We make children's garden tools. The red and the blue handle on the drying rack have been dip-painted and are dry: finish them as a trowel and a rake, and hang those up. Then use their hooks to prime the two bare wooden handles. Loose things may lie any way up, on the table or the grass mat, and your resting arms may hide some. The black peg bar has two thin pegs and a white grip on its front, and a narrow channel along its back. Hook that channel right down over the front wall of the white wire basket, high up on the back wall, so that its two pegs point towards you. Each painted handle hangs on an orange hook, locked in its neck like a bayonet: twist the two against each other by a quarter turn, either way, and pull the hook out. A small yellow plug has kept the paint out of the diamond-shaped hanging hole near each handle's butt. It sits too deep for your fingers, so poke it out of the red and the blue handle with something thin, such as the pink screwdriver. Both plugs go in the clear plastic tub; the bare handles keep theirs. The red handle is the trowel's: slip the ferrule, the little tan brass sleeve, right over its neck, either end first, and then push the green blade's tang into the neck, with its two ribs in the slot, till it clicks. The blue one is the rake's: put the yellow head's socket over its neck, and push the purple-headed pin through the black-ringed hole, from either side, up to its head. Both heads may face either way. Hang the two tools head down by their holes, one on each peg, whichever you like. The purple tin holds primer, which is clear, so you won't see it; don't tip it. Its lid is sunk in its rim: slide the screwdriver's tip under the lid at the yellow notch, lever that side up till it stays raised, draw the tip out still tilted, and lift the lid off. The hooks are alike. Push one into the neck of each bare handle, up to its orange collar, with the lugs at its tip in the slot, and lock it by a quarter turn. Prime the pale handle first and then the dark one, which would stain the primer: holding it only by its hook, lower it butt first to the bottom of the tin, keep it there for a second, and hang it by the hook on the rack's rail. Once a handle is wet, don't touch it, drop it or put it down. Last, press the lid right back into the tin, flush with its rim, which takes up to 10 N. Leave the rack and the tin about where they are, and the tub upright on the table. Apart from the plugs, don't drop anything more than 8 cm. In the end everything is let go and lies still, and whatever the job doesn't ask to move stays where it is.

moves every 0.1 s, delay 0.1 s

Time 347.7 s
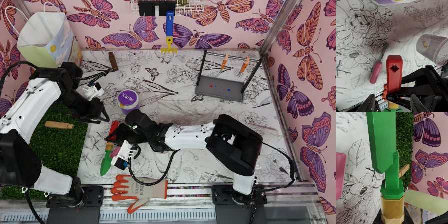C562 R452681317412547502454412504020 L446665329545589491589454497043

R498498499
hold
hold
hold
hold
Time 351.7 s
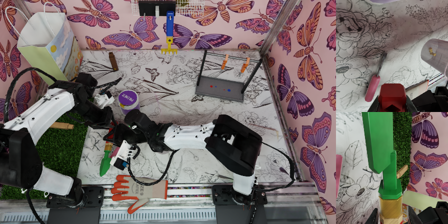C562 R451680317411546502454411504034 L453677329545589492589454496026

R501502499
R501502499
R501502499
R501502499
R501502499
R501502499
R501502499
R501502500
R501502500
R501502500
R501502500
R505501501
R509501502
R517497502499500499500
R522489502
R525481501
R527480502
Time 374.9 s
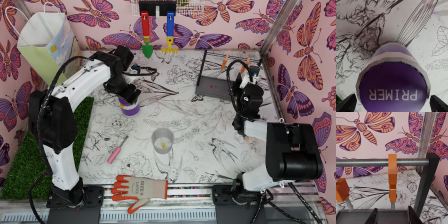C562 R584664380523510597597495478034 L463679361506599512587501451087

L501502501
L501502501
L501502500
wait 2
L501501500499500501460
L501500500499500501460
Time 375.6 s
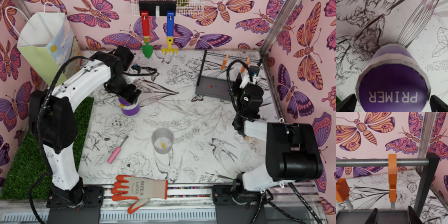C562 R584664380523510597597495478034 L464679361506599512587501451076

L500500500499500500460
L501500502500500500460
L501499502500500500460
hold
hold
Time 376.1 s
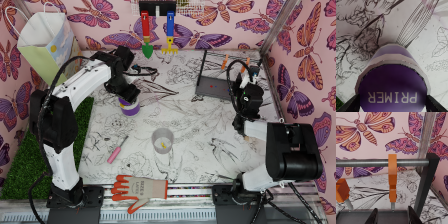C562 R584664380523510597597495478034 L464679361505599512587501451076

hold
hold
L498500497498500502490
L496500493495500504490
L497498495494500504490
L498497497493500504490
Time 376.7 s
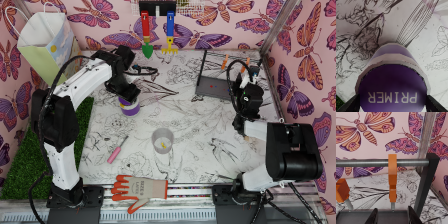C562 R584664380523510597597495478034 L464679361504599509587501451076

L498497498494500504490
L498496498496500503490
L498495496497500502490
L498492496
L498486496
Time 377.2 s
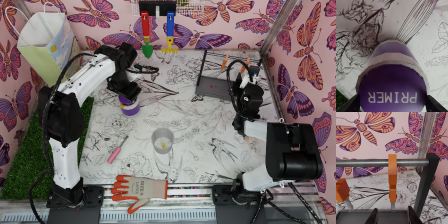C562 R584664380523510597597495478034 L464678362501600504587501451076

L497479496
L498477499
L498478500501499501490
L497486498
L496492495
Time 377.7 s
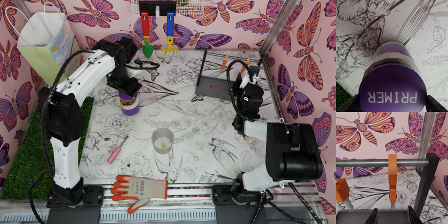C562 R584664380523510597597495478034 L465672363502600506587501451076

L495495495
L496495496
L496494497
L496493497
L497494498
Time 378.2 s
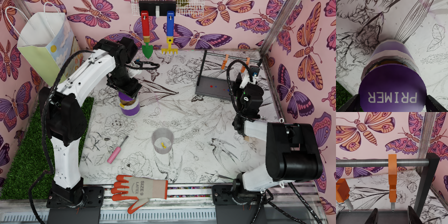C562 R584664380523510597597495478034 L465673362501600504587501451076

L497494499
L497494500
L498495500
L499495500
L500495500
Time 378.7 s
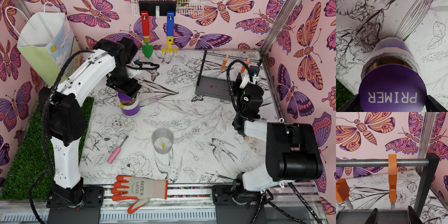C562 R584664380523510597597495478034 L465672362500600503587501451076

L500495501
L500495501
L500495500
L500496500
L500498500
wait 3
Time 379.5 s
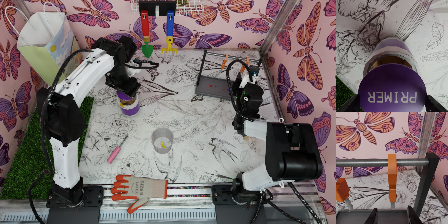C562 R584664380523510597597495478034 L464671362501600505587502451076

L499497498
L498493497498500500490
L511488504503500497490
L525484512507501493490
L524490511506500493490
L533495512507501492490
L540501513508502491490
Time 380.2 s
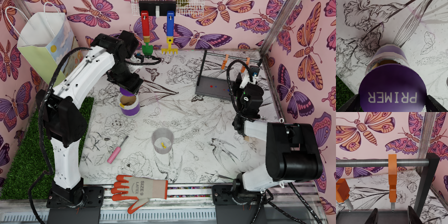C562 R584664380523510597597495478034 L469665364505599511587502451076

L548502516509502489490
L539503514508501490490
L539510513506500491490
L541519513505499492490
L545525511505498493490
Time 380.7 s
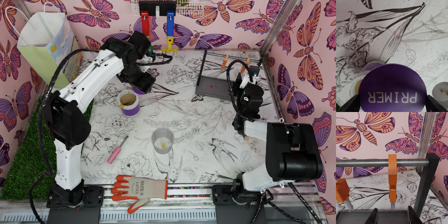C562 R584664380523510597597495478034 L482664365514597521586499449076

L544539507503498495490
L540550503500496498490
L535557503499495500490
L524546506499495501490
L521545504499496501490
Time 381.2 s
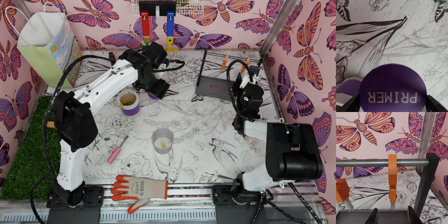C562 R584664380523510597597495478034 L496674363517596523587497451076

L521546501500496502490
L519548499499496503490
L518553498499497503490
L517551499
L512543501
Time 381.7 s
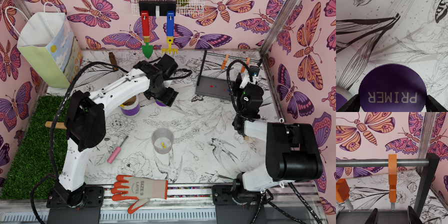C562 R584664380523510597597495478034 L503685361515596523588498453076

L507539503
L503537503500499502490
L500537501
L500535500498500503490
L500531499498500502490
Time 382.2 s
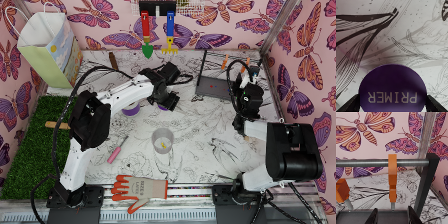C562 R584664380523510597597495478034 L504692361514596524589498454076

L501530500
L500530499
L500530499498500502490
L499531498497500503490
L499532498497500503490
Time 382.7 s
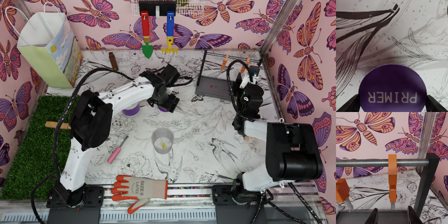C562 R584664380523510597597495478034 L504694361514596524589498454076

L499530497497500503490
L499527497497500503490
L499524498498500502490
L499524498498500502490
L499524498498500502490
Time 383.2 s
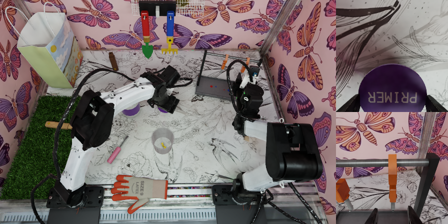C562 R584664380523510597597495478034 L504696361514596523589498454076

L499523498498500502490
L499520498498501502490
L499513498
L500504500
hold
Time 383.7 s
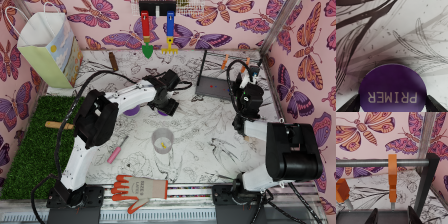C562 R584664380523510597597495478034 L504702361512597522589499454076

hold
hold
L499500499500500501518
L500500499500500501518
L499500499500500501516
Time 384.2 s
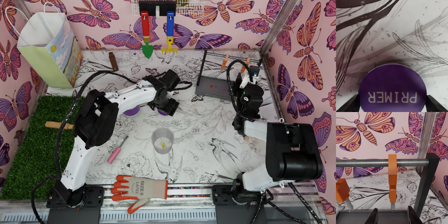C562 R584664380523510597597495478034 L504702361512597522589499454092

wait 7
R501500505
R501500509
R502501516
R503502519
R504503519
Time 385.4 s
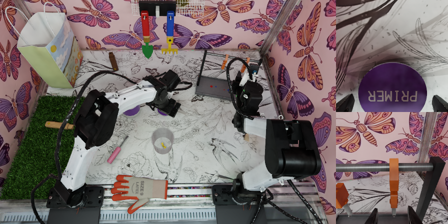C562 R584664384523510597597496478034 L504702361511597522589500454092

R503502512
R502501510
R501501509
R501501511
R501502511
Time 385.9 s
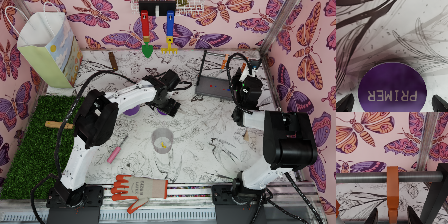C562 R585665388524510597597496477034 L504702360511597522589500454092

R501502507
R501501507
R501501508
R501501508
R500502506
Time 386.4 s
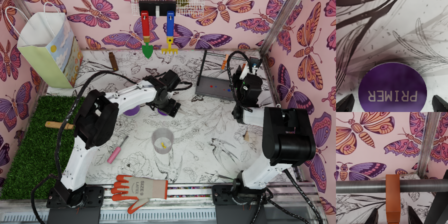C562 R586665391523509597597496477034 L504702360511597522589500454092

R500502503
R500502502
R499501501
hold
hold
R500501501500499499466
